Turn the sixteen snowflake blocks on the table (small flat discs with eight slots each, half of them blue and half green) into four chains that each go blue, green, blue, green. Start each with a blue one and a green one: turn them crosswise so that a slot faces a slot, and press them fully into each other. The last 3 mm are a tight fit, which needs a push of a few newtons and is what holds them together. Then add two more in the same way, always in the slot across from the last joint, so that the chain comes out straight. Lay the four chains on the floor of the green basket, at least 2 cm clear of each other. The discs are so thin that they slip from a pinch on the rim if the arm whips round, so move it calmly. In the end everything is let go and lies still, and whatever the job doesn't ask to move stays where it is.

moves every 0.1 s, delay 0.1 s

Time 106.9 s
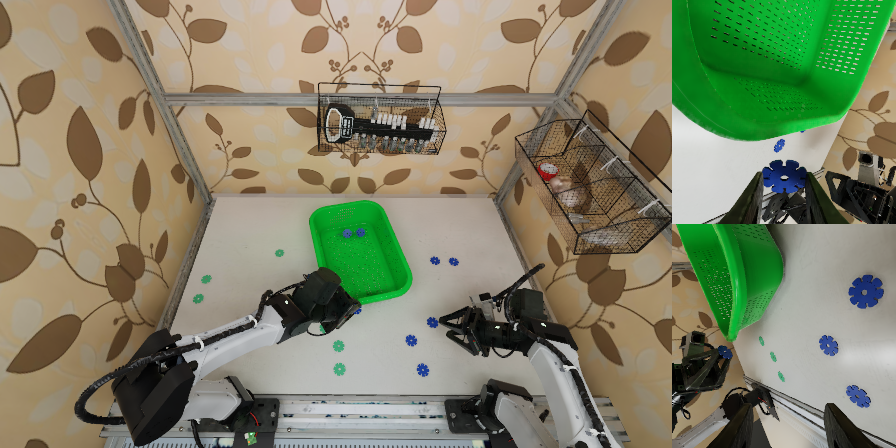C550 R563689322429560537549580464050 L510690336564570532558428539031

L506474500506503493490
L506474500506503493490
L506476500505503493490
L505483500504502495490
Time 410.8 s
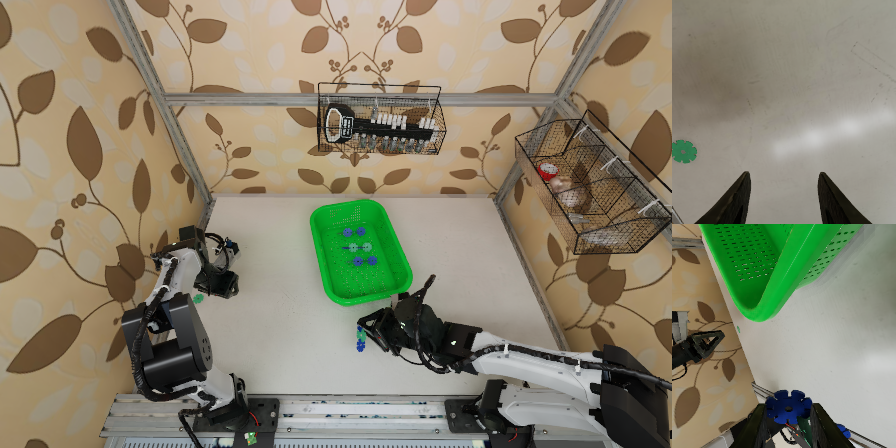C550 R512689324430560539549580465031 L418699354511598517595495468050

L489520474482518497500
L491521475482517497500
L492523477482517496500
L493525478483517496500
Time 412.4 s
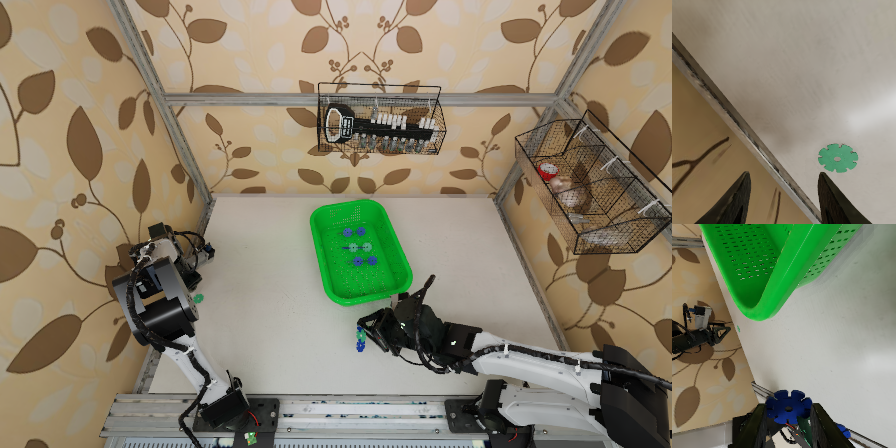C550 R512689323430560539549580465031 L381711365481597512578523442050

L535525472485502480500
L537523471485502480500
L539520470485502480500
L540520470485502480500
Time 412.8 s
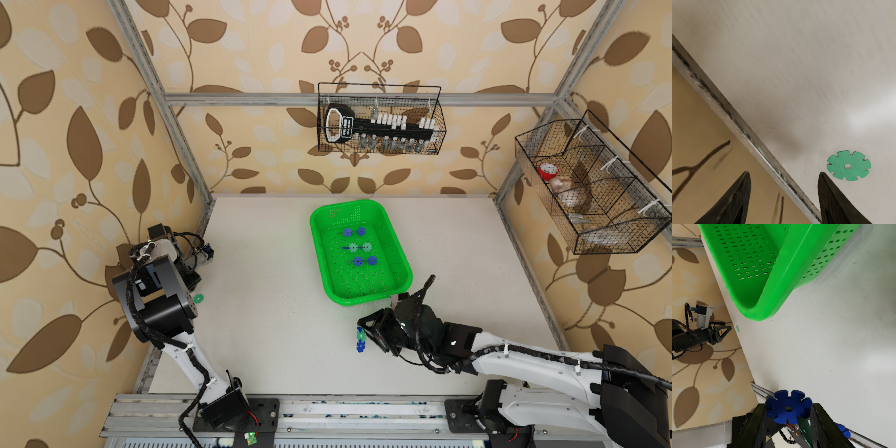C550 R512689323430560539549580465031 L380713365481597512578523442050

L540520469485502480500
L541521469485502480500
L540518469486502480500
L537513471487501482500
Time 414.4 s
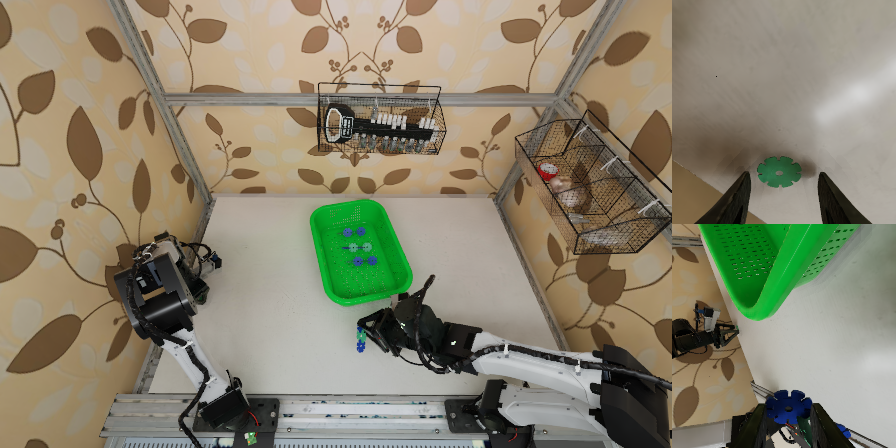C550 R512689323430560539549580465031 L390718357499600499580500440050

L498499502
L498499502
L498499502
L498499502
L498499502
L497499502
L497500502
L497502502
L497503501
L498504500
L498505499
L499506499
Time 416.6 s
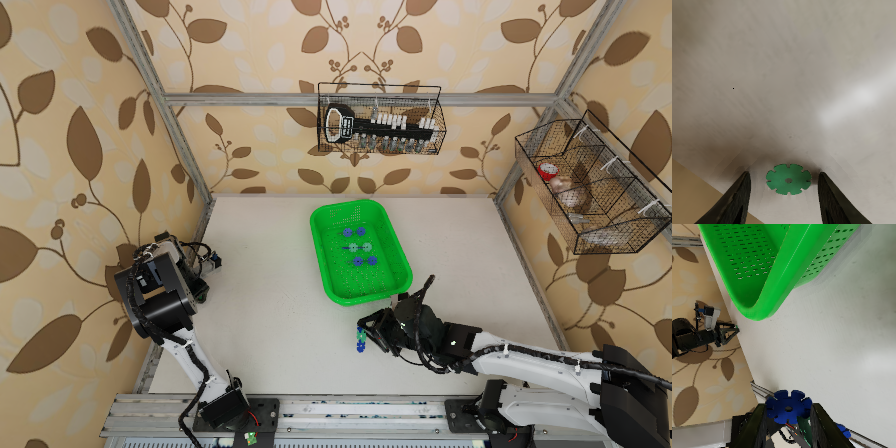C550 R512689323430560539549580465031 L389719359498600501580503440050

L501503496
L502503496
L502503496
L502503497
L501503496
L501503496
L501503497
L502503497
L502503497
L502503497499500500492
L501503497499500500492
L501503497499500500484
L499503499500500501484
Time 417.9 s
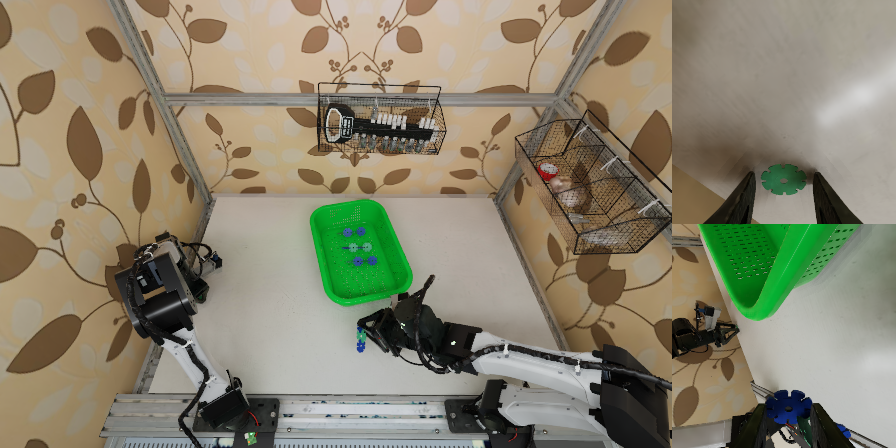C550 R512689323430560539549580465031 L389719358498600500580502440040

L499503500500500501484
L499503500500500501488
L499503500500500501492
L499503500500500501492
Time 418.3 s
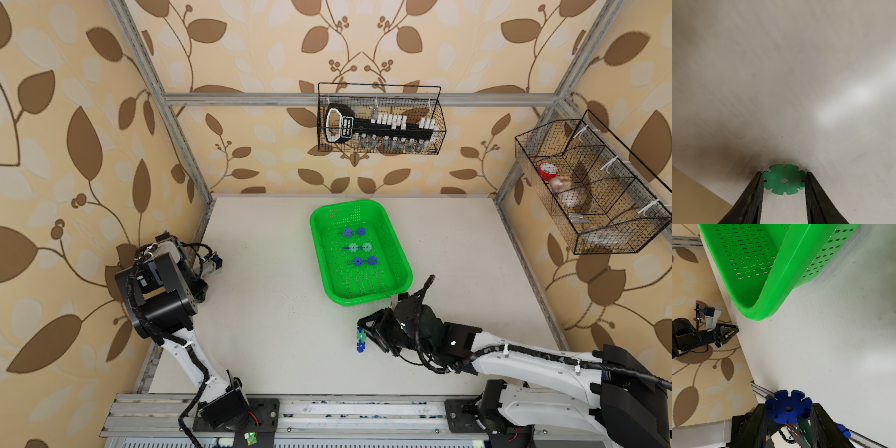C550 R512689323430560539549580465031 L390719358498600500580501440031

L499503500500500501492
L498503500
L498499500
L498496500
L499493500
L499490500
L503483499
L507475498
L519468496500497498490
L530461497501494496490
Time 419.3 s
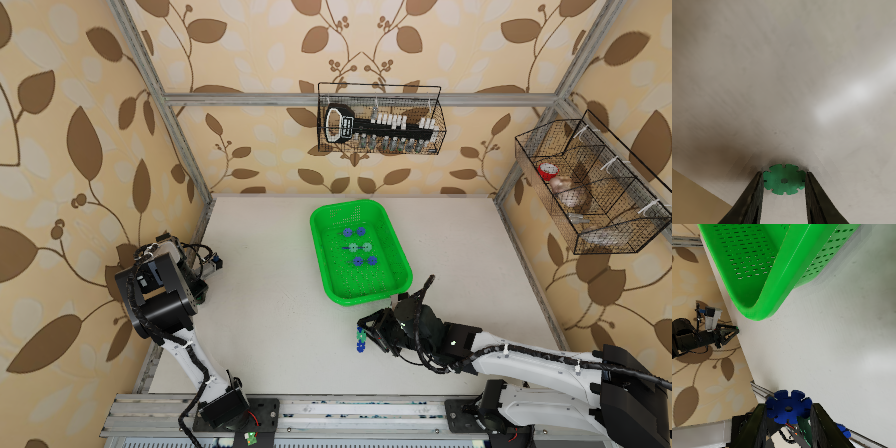C550 R512689323430560539549580465031 L390718356499600498580499440031

L527464500503494497490
L533467499503491493490
L538471497502488490490
L544472495501486488490
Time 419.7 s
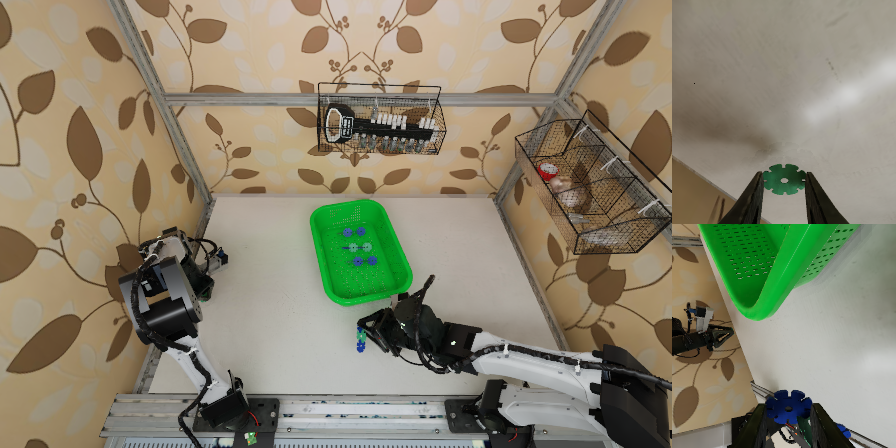C550 R512689323430560539549580465031 L399711355503600497583496445031

L549471496502485486490
L550470496502484486490
L549471496502483485490
L551472496501483485490
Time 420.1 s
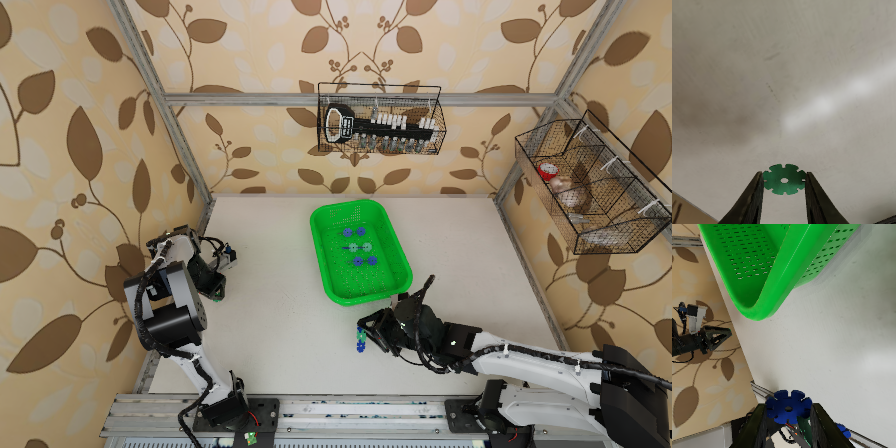C550 R512689323430560539549580465031 L411707353512599496588488454031

L552473496501483485490
L551473496501483485490
L551473497502482484490
L551473497502482484490
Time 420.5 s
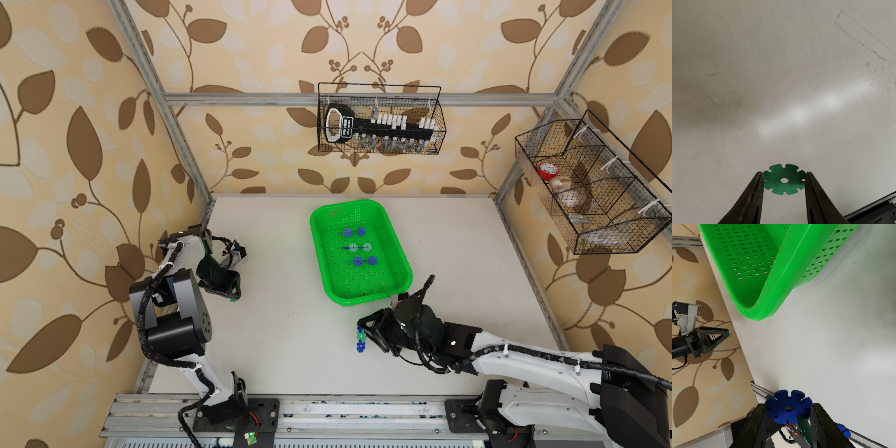C550 R512689323430560539549580465031 L425703351523597497591477466031

L551473497502483484490
L552473498502483484490
L552474499502482484490
L550475501502482484490
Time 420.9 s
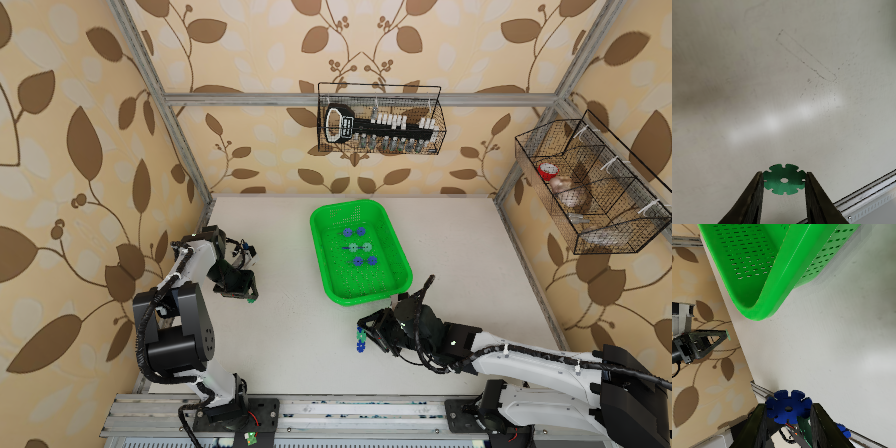C550 R512689323430560539549580465031 L440698348535594500592465482031

L550474502502482483490
L550474503503482483490
L549474503503483483490
L550473504503483483490
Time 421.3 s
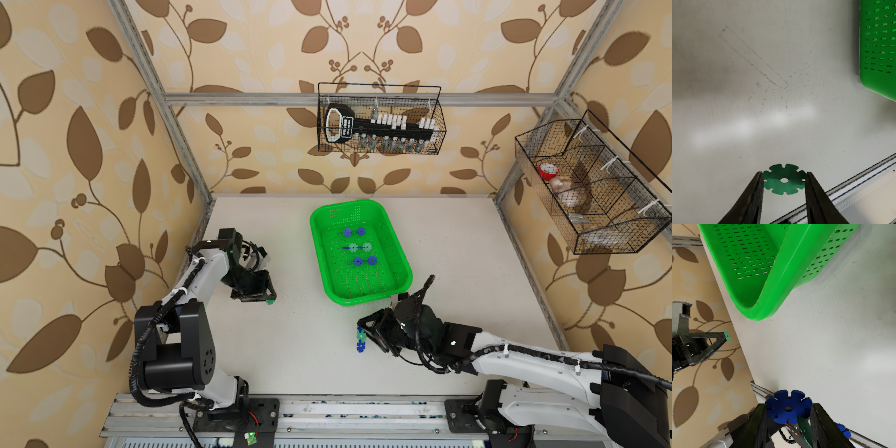C550 R512689323430560539549580465031 L453696346544590503590456495031

L551473505503482482490
L550474505503482482490
L550473504503482482490
L550471507503482482490
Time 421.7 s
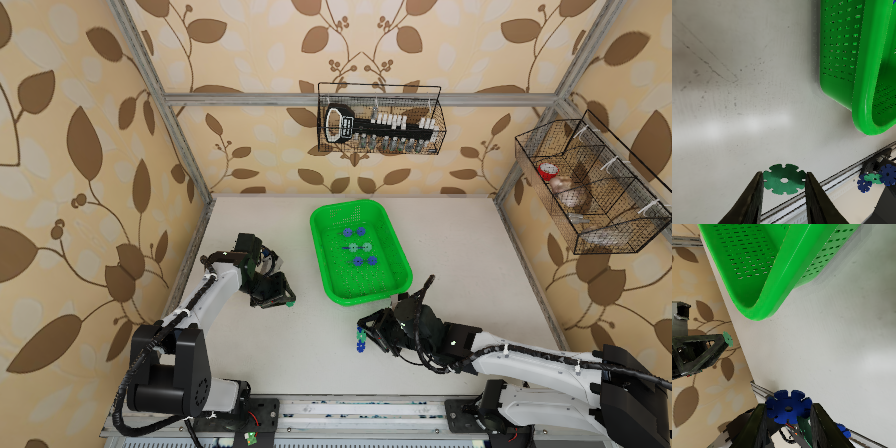C550 R512689323430560539549580465031 L467694343552585509584447508031

L550471508504483482490
L550471508504483481490
L551471507504482481490
L549470509504482482490
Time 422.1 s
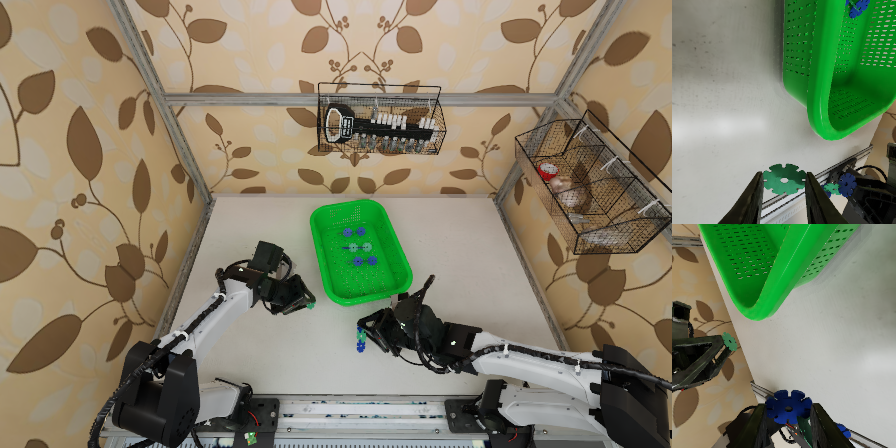C550 R512689323430560539549580465031 L481692340560579515576438521031

L549468510505482483490
L548468512506482483490
L547468512506483483490
R500499502 L543469512507485486490
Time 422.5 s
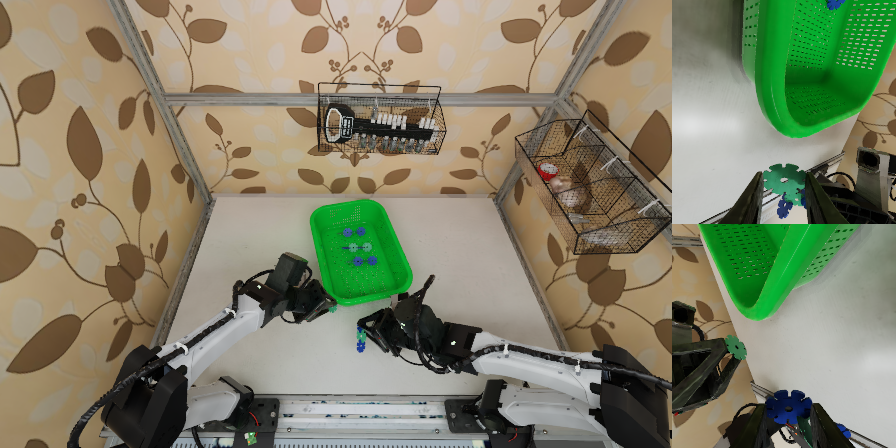C550 R512689323430560539549580465031 L495690337565573521566432531031

R500498503 L538469513507488488490
R500497504 L533471512507491490490
R501498504 L526474513506493491490
R501499504 L524474512507495492490
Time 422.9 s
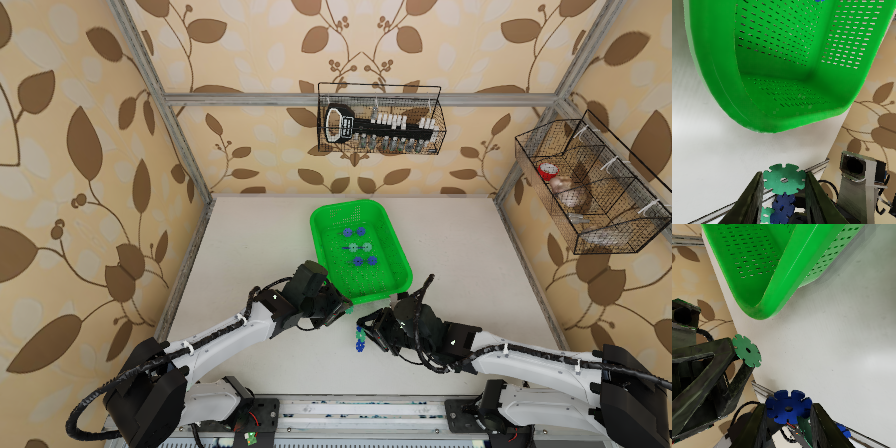C550 R511688323429559539549580466031 L505690336566570527561429537031

R502500504 L523472511508497491490
R502500505 L523472510508498491490
R502500504 L522471510508499491490
R502501504 L519471510508499492490
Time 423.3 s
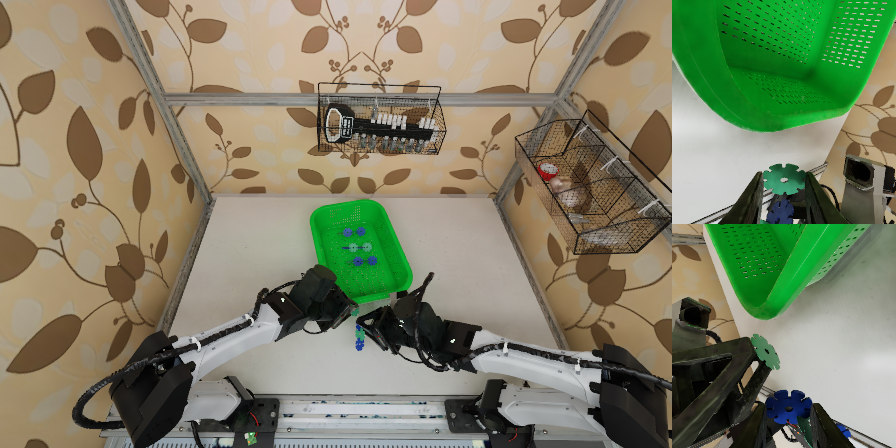C550 R511688324429559538549580466031 L508691335565571528560430538031

R503501503 L516472508508499492490
R503501502 L514471507508499491490
R503501502 L514472506508499491490
R502501502 L512474505508500491490
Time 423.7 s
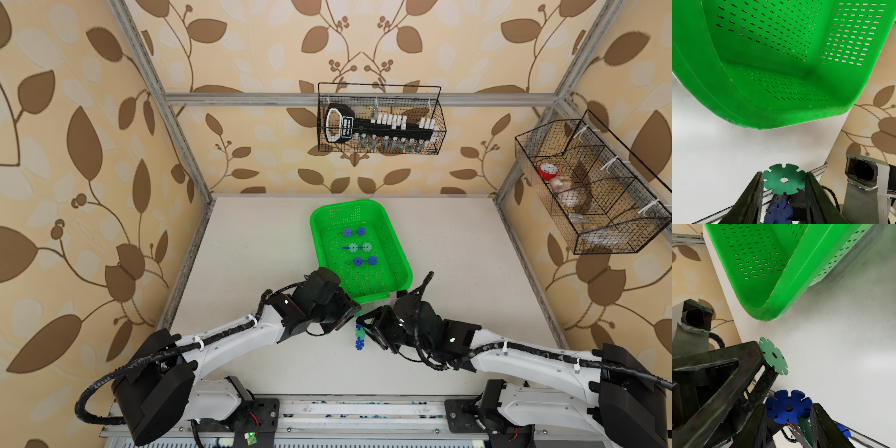C550 R511688324429559538549580466031 L510691334565570529560429538031

R502500502 L511475505507500492490
L509475505507500492490
L509474506507500492490
L509474506507500492490
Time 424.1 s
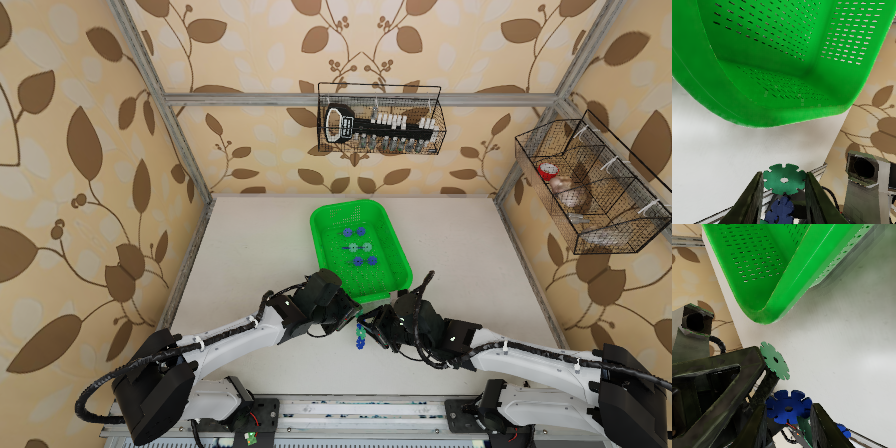C550 R511688325430560538549580466031 L510691334565570529559429538031

L510474506507500492490
L510473506507500492490
L509476505506501493490
L506482505504500494490
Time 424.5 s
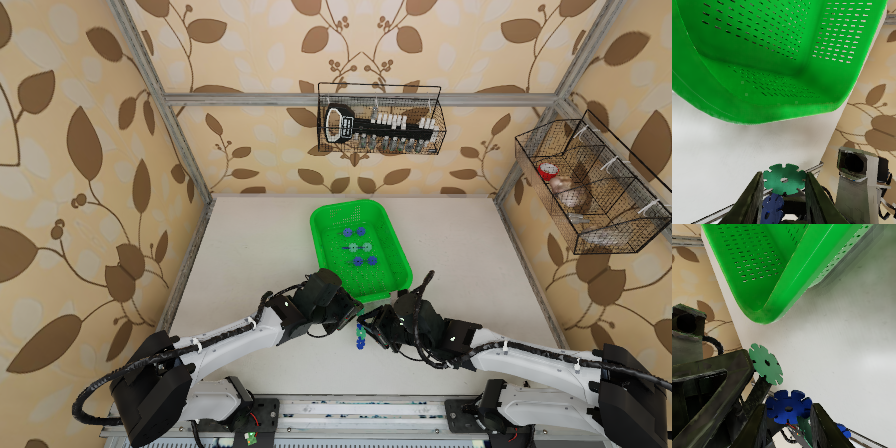C550 R511688325430560538549580466031 L511688334567567531557426536031

L505488504503500496490
L503492503
L502494502
L501495501
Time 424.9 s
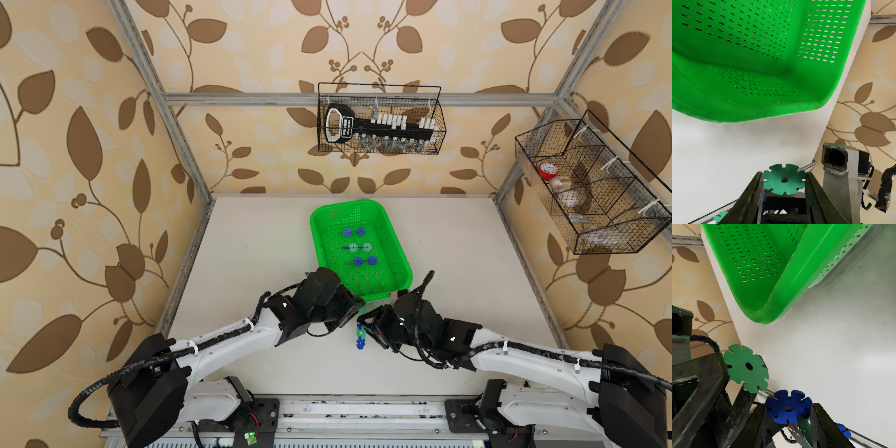C550 R511688325430560538549580466031 L512686335569564533554423534031

L501496501
L501498501
hold
hold
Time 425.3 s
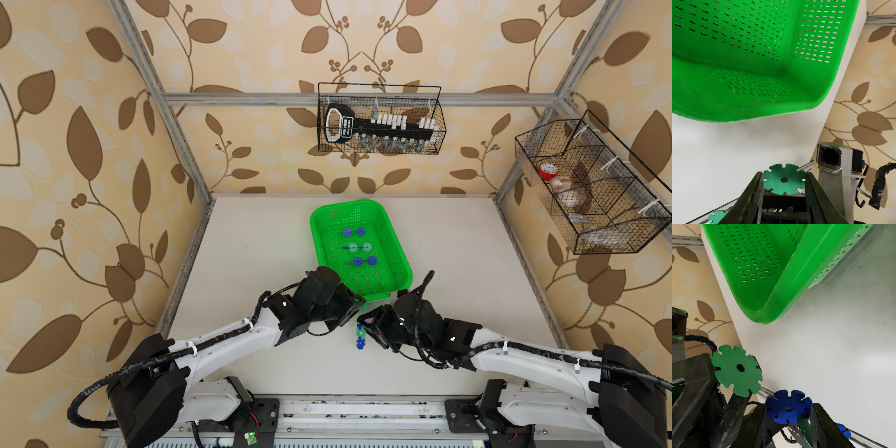C550 R511688325430560538549580465031 L513685336570563534554423534031

hold
R500499502
R500497504499499501490
R500497504
R499499502
R499501499
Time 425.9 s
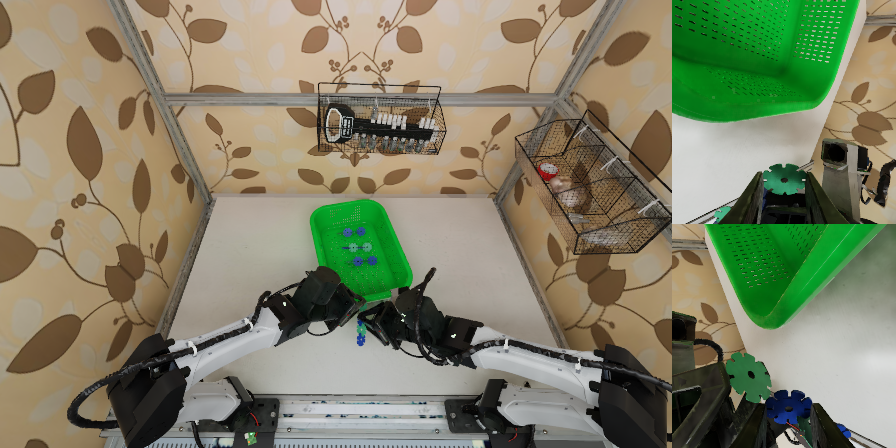C550 R512687327429559539548580465031 L513685336570563534554423534031

R499503499
R500502500
R500503500
R500503499
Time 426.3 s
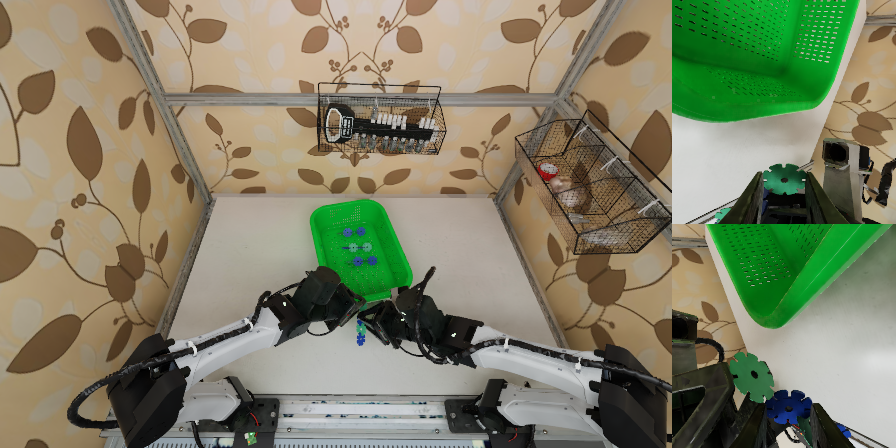C550 R512687327429559538548580465031 L513685336570563534554423534031

R500503499
R500503499
R500502499
hold
hold
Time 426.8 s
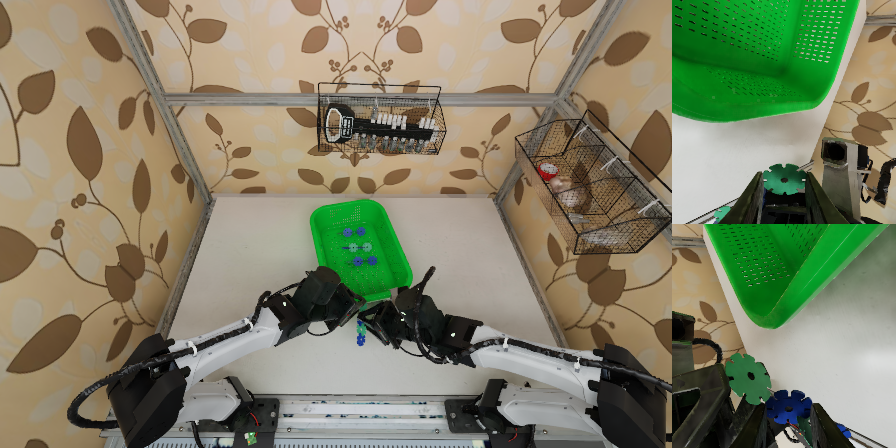C550 R512687327429560538549580465031 L513685336570563534554423534031

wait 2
R499499501
R498498503500499499490
R498498504
R499497504
R502500503
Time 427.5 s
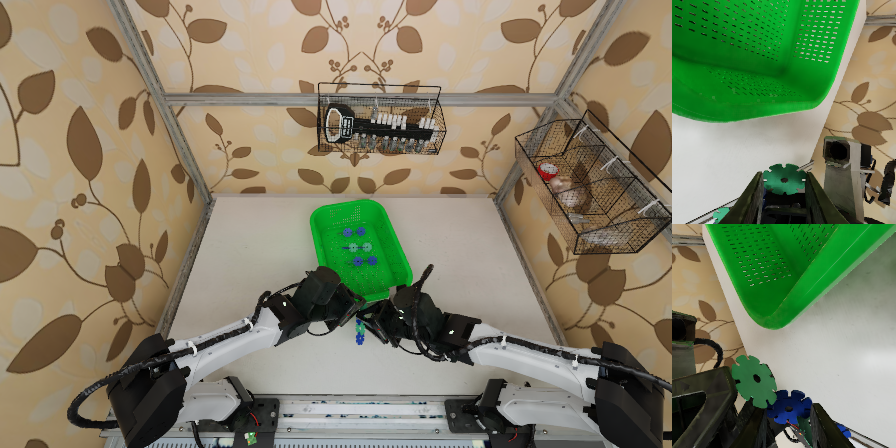C550 R511687327429560537550580466031 L513685336570563534554423534031

R502501502
R502501502
R502500502
R502500503
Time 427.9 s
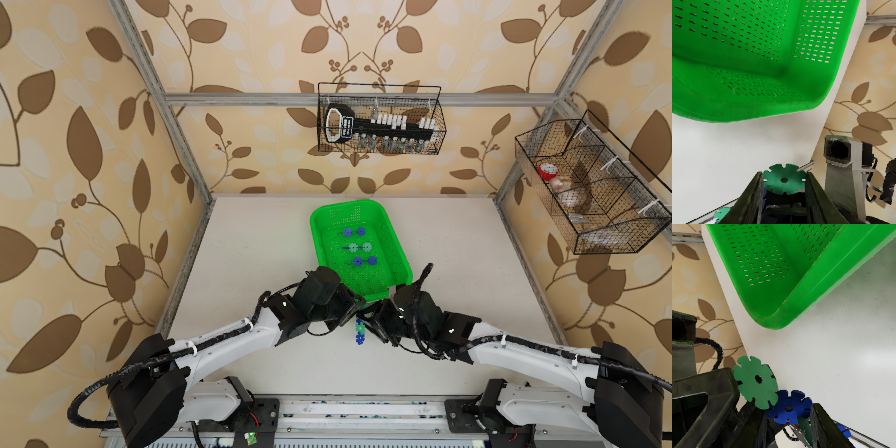C550 R511687327429560536550579466031 L513685336570563534554423534031

R503500504
R502500504
R502500504
R501499504
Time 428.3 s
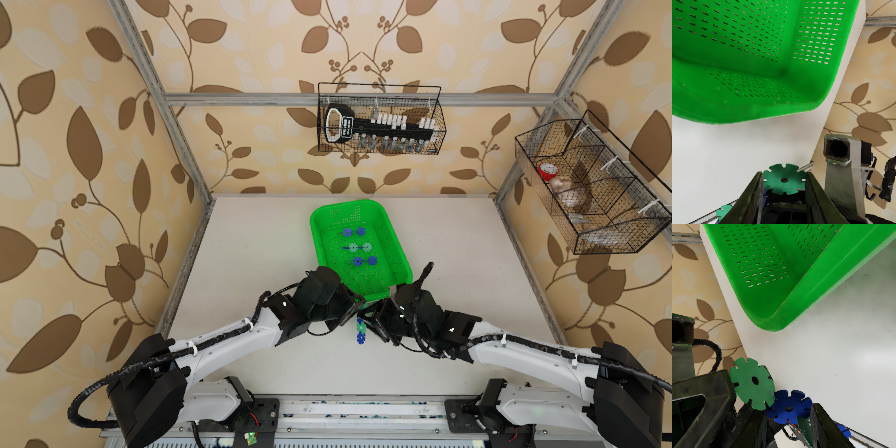C550 R512687328429561535550579465031 L513685336570563534554422534031

R501499504
R501499504
R501498504
R500498504
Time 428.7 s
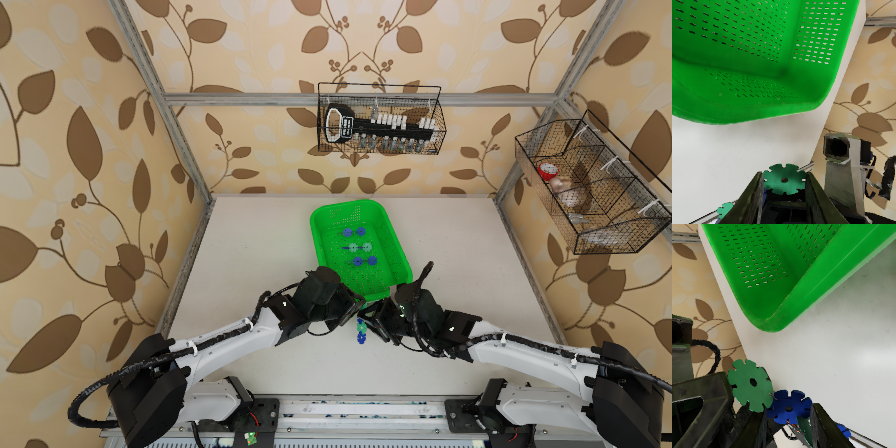C550 R512687328429561535551579465031 L513685336570563534554423534031

R500498504
R499498502
R499498501
R499498501
R500498501
R500498501
R500498501
R499498501
R499498501
R500498501
R500498501
R500498500
R499498499
R500498500
R501497500
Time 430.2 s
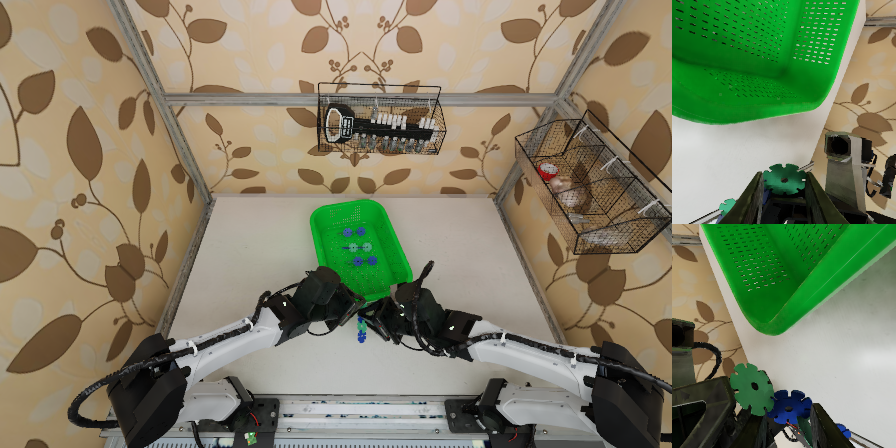C550 R512687329429561536550579465031 L513685336570563534554423534031

R502497500
R502497500
R502497501
R502497501
R502497500
R501497500
R501497499
R500498500 L499502499
L498502499
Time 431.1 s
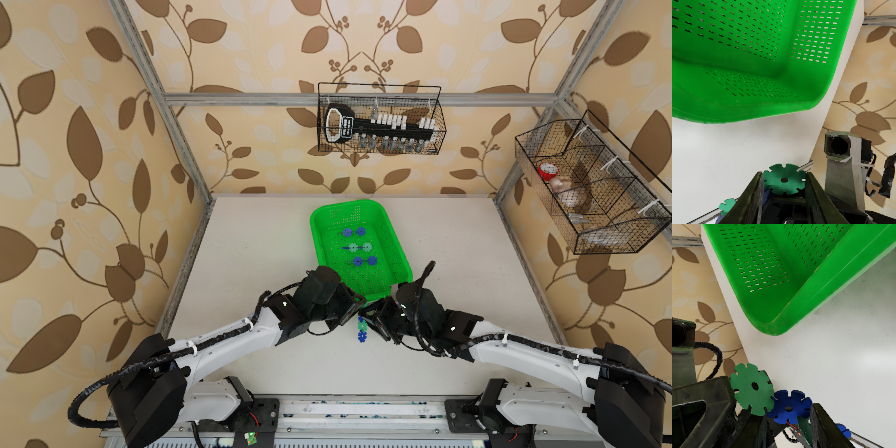C550 R512687329430561537550579465031 L513684336570562534553422533031

L498502500
L498502500
L498502499
L498502499
L498502499
L498502499
L498502499
L498502499
R499500499 L498502499
L498502499
L499502500
R500500499
R501499499
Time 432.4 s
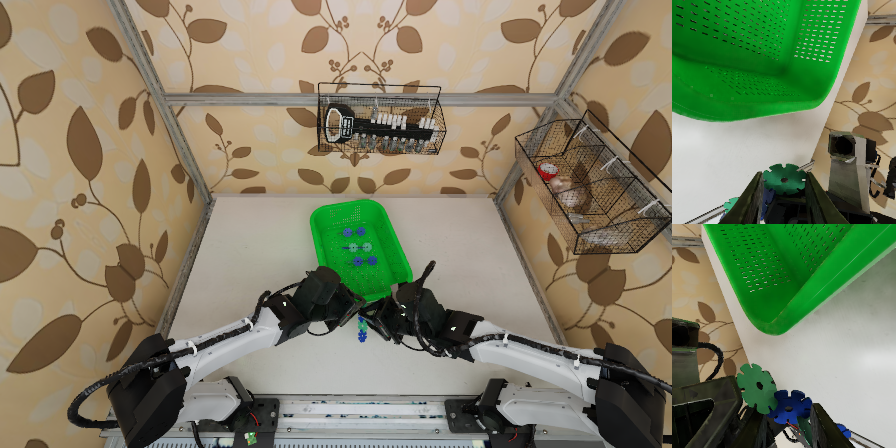C550 R513686329429561537550579465031 L513685336570563533554423534031

R501499499
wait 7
R499500501
R498501503
R496502503
R496502503
R495503504
R493504504
R494503505498499498490
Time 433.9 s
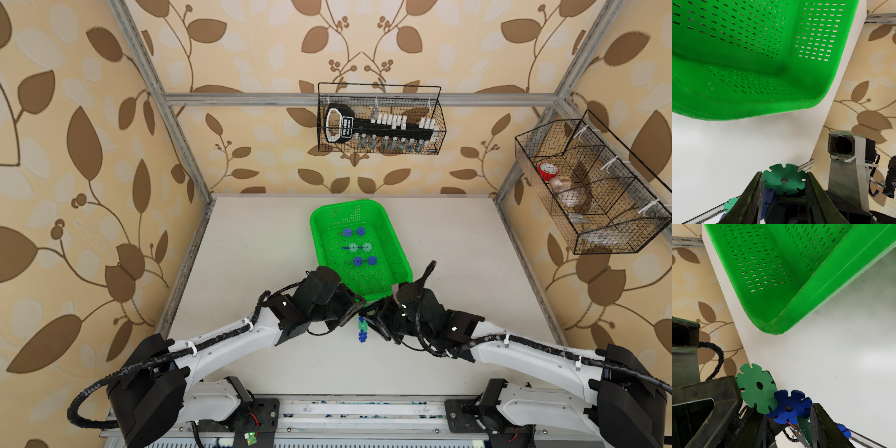C550 R513686329429561537550579465031 L513684336570563533554423534031

R495501506496498495490
R496501505501497497490
R497502504506496500490 L501500498
R496502502507499505490 L501501497
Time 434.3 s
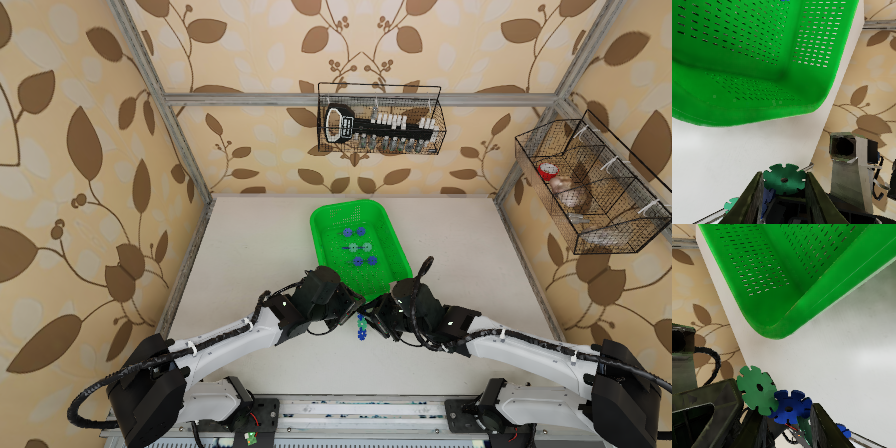C550 R512686330431563536553577464031 L512684337569563535553422534031

R496502502506503509490 L501501497
R497501501499504506490 L502500497
R498501502494504502490 L501500497
R498501502494499499490 L501500498
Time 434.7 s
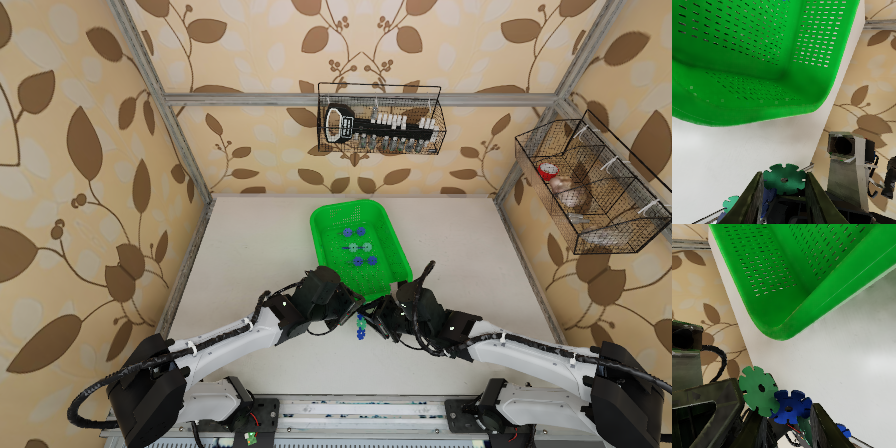C550 R512686330429559538548581466031 L512685336569563535554423534031

R498502501497495498490 L501500498
R497503501501497498490
R496503501504502497490
R496503501503501498490
